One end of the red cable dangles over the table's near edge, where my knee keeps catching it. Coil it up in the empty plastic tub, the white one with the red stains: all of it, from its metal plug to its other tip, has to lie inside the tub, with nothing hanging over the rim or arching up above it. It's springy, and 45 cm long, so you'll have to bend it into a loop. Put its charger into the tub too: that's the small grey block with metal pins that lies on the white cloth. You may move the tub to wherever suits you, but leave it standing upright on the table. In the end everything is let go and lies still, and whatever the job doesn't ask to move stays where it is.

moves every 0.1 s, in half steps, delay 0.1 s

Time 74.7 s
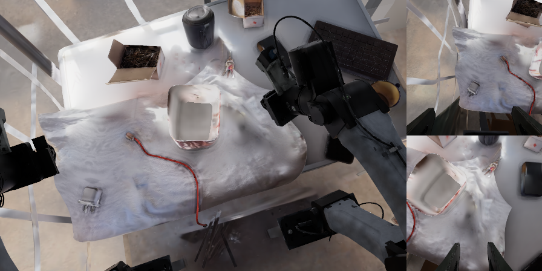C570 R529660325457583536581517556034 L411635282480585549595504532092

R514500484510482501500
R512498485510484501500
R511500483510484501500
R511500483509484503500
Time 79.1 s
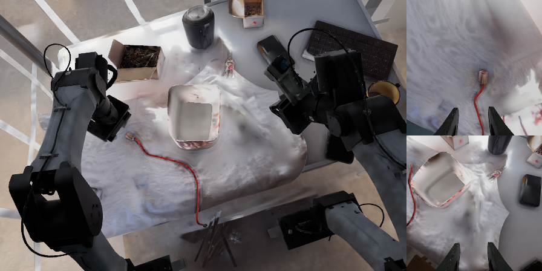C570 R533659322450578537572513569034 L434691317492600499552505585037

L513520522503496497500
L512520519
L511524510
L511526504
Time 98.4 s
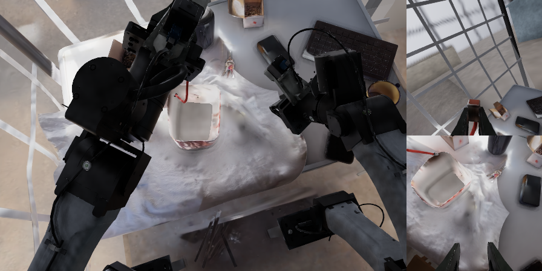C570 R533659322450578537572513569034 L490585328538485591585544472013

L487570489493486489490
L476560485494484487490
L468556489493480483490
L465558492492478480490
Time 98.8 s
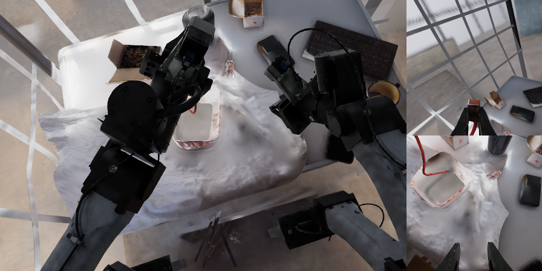C570 R533659322450578537572513569034 L490601328533490594588540474013

L463560495492476480490
L455558501489470477490
L449556505486464474490
L458528500491470478490
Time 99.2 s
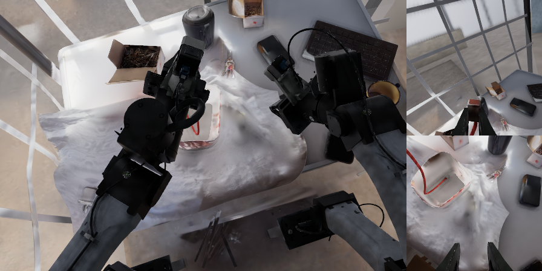C570 R533659322450578537572513569034 L485615329521495598593532482013

L462532505493470478490
L466548513491470478490
L470560519488472479490
L478576526487474483490
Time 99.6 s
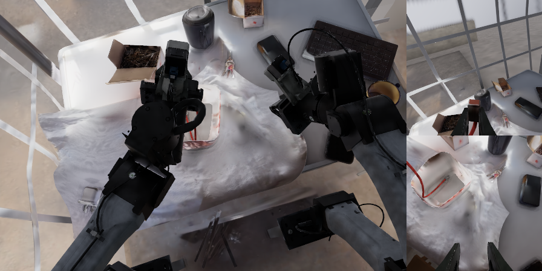C570 R533659322450578537572513569034 L479623331504499600598520496013

L482582527488476485490
L484586528490476488490
L486590527488478492490
L486588527489480494490
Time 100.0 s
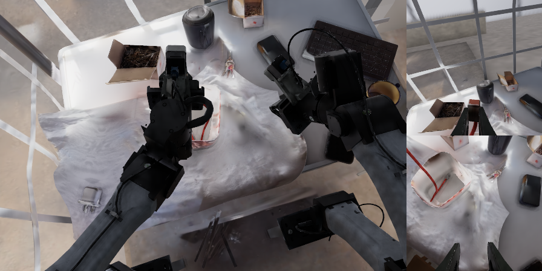C570 R533659322450578537572513569034 L478634335495504600599515505013

L486588527489480494490
L478586526489482496490
L470588523489484496490
L466584524489484496490
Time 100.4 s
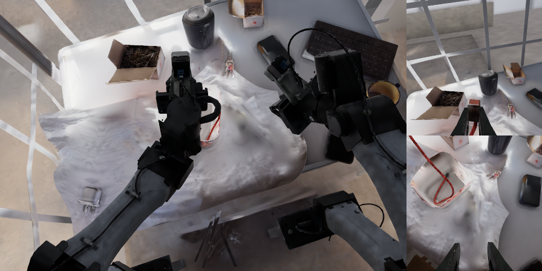C570 R533659322450578537572513569034 L477648339487509599598513511013

L453582524488484498490
L446582521485488499490
L441580517485490499490
L446578515485494495490
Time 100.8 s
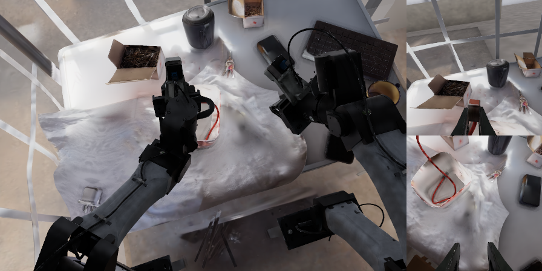C570 R533659322450578537572513569034 L468663342479517596597514519013

L453580513484500492490
L458580510483502488490
L485580501479512482490
L512582490474520478490
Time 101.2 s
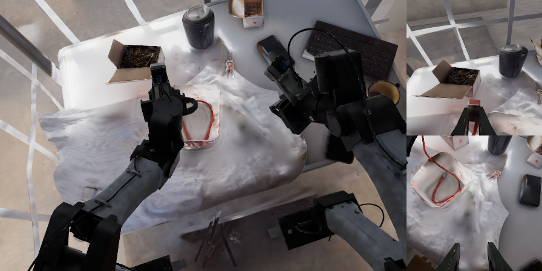C570 R533659322450578537572513569034 L461673343478524594597512520013

L539580480471530487490
L549580475467536497490
L549574475464540504490
L549568475465544509490
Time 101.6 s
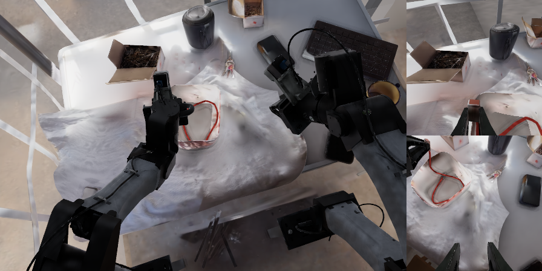C570 R533659322450578537572513569034 L465683340491539592599508506013

L548558479465544509490
L544546484464544506490
L538530495464542504490
L534522499466540501490
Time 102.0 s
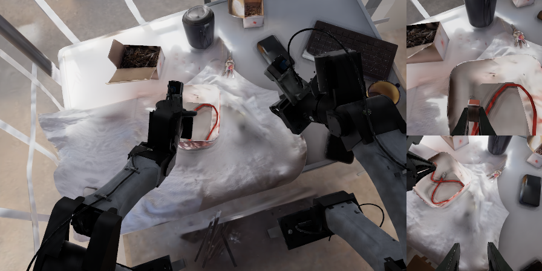C570 R533659322450578537572513569034 L470694334506559580598511485013

L530524498468542501490
L527526495468544501490
L524524494471548504490
L522522493475550506490
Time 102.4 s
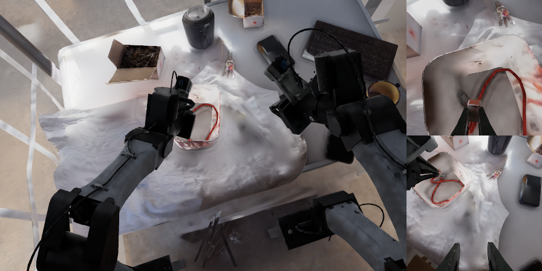C570 R533659322450578537572513569034 L473697332518574565594507465013

L518522492479554505490
L515518493483556507490
L512512496485556507490
L511508498489558507490
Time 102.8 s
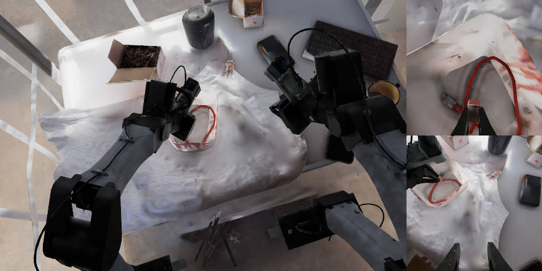C570 R533659322450578537572513569034 L475701329529584546582503443013

L509506499494558506490
L507504498496560505490
L507504498498560506490
L508502501501560504490
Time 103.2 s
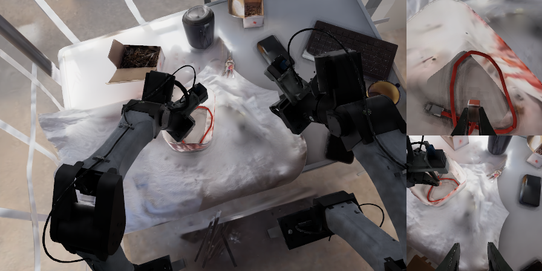C570 R533659322450578537572513569034 L475703326536589529564499423013

L508500501503560503490
L508500501506562502490
L506500500506562500490
L506498500506562500490
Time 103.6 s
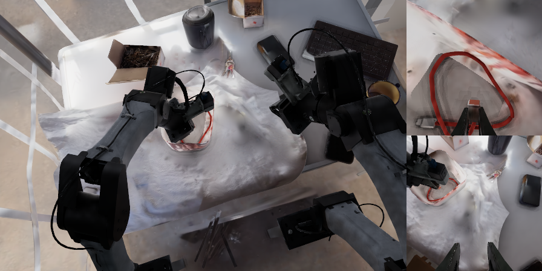C570 R533659322450578537572513569034 L476705324539591515540498408013

L506498502507560498490
L507498505508560496490
L508498503506560496490
L508500501506562496490
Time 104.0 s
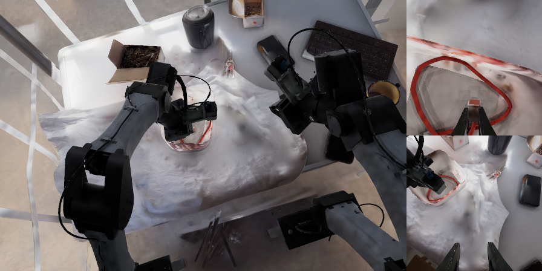C570 R533659322450578537572513569034 L476706323540591503513498401013

L508500503506562494490
L508500501507562492490
L510500501507562492490
L511500500507560492490
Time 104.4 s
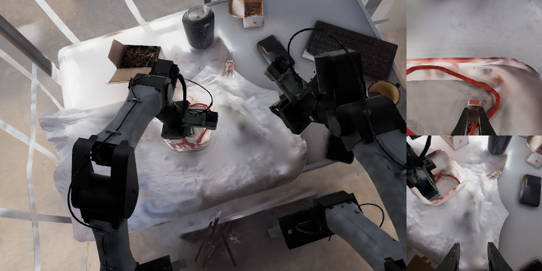C570 R533659322450578537572513569034 L475707321539592490484496401013

L511502500507560492490
L511504498507562492490
L510502501506546494490
L509500505506530494490
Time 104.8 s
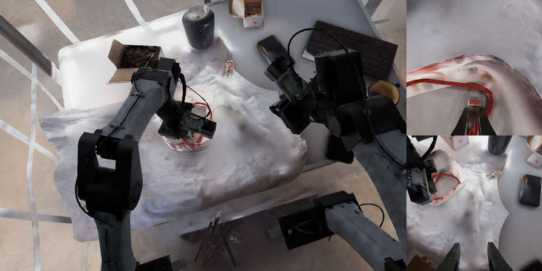C570 R533659322450578537572513569034 L475708321537591481459497409013

L511498506504518495490
L509498505501512496490
L509500505501508498490
L509500505501506498490
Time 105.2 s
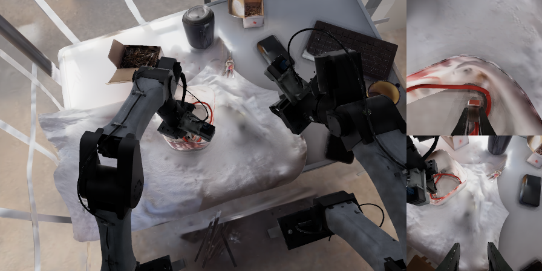C570 R533659322450578537572513569034 L475708321537591479451500413013

L508500503
L506498500
hold
hold
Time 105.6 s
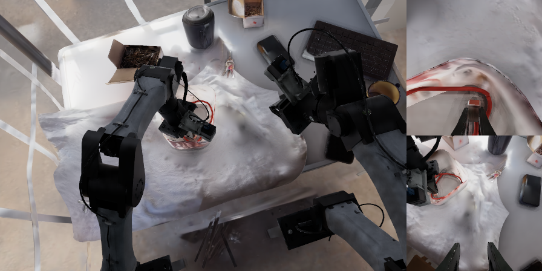C570 R533659322450578537572513569034 L476708322536591479449500414013

hold
hold
hold
L500500500501500498519
L500500500501500498519
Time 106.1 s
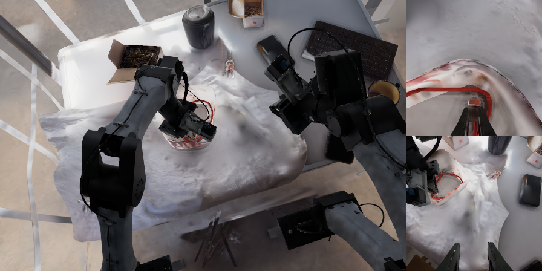C570 R533659322450578537572513569034 L476708322536591479449500414015

L500500500499500497515
hold
hold
hold
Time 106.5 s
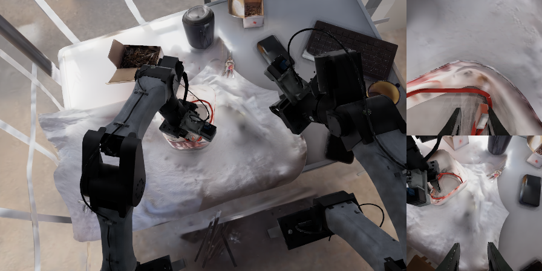C570 R533659322450578537572513569034 L477708322537590478449500414031

hold
hold
hold
hold
L501472503
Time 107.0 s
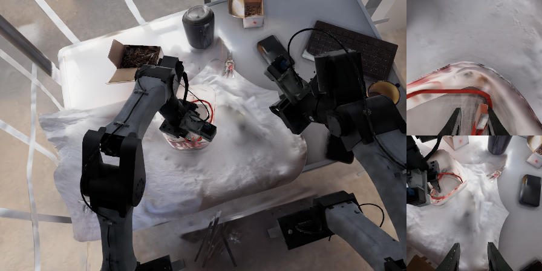C570 R533659322450578537572513569034 L477708322537590478449500414031

L501446504
L502414513505492504500
L500396517510486508500
L495392513514474515500
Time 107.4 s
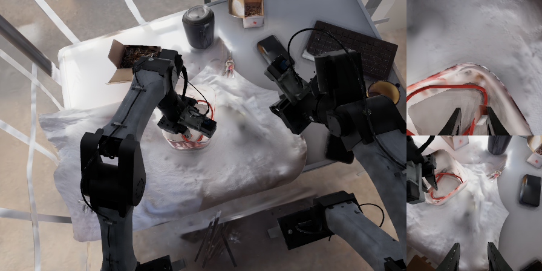C570 R533659322450578537572513569034 L477700322537590476449497414031

L487388512520462522500
L473400499517454523500
L462412488516448521500
L444440473511444517500
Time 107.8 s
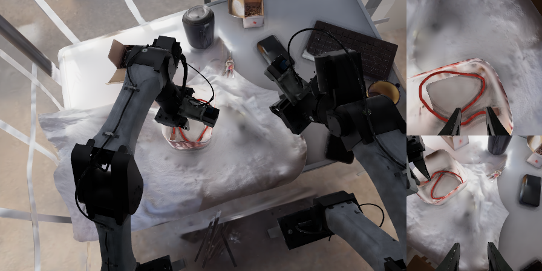C570 R533659322450578537572513569034 L476687322533593485463498407031

L431466461503442514500
L417480458502440511500
L414482456502440511500
L417480453502440511500
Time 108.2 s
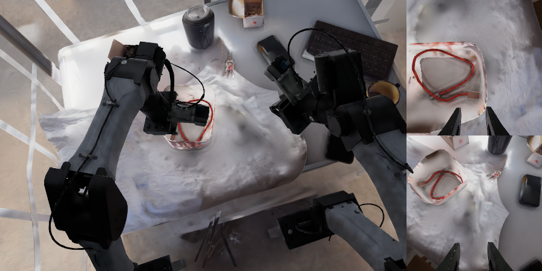C570 R533659322450578537572513569034 L465683315531595495492498400031

L419478454505440510500
L419482454505440510500
L419486452503442510500
L419488452502442511500
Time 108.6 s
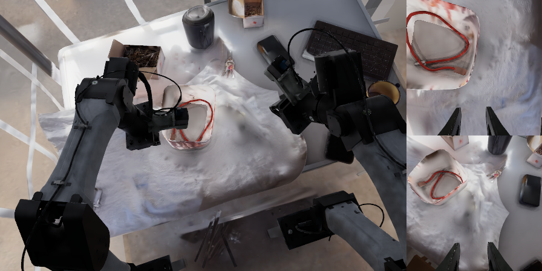C570 R533659322450578537572513569034 L454681307529596504520498402031

L419492452502442511500
L418494451502442511500
L418496449500442511500
L418498449500442511500
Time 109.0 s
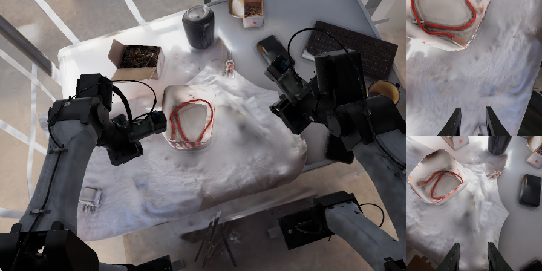C570 R533659322450578537572513569034 L443681300525596510546497411031

L418500449500442511500
L419502448500442511500
L421504448500444511500
L423508449500444511500
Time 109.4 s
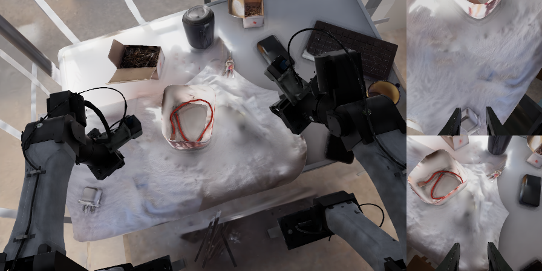C570 R533659322450578537572513569034 L433681293520597514566497425031

L425512450499444510500
L429518449499444510500
L431522450499444510500
L437522452497446509500
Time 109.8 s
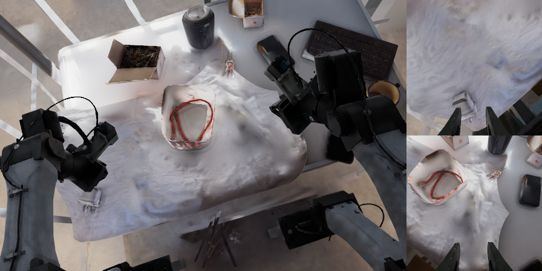C570 R533659322450578537572513569034 L423683286514597518584498446031

L443520456497452509500
L452516462497460509500
L468510470499472510500
L471508473499476510500
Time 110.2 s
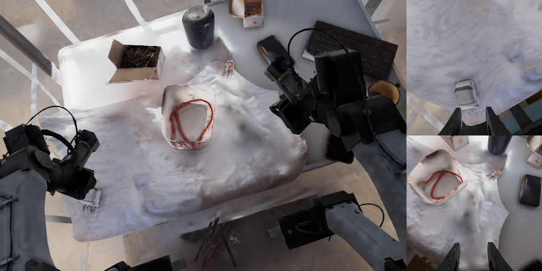C570 R533659322450578537572513569034 L416687281510598518594497465031

L473506473499476508500
L471508473499476508500
L475508474499478508500
L477508475499480510500
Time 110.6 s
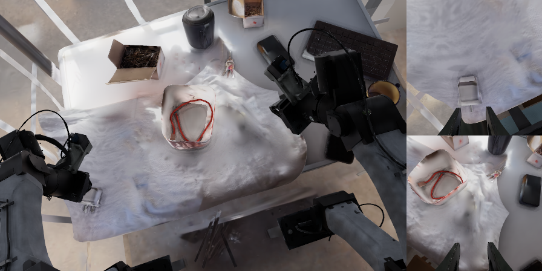C570 R533659322450578537572513569034 L413688279508598518596497473031

L477506475499480510500
L477506475499480510500
L478504477499484508500
L484502479499488508500
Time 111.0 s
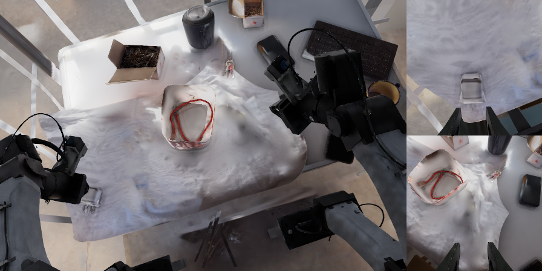C570 R533659322450578537572513569034 L411689278506598518598497480031

L489500483501490509500
L491500484501492509500
L491500484499492508500
L491500484499492508500
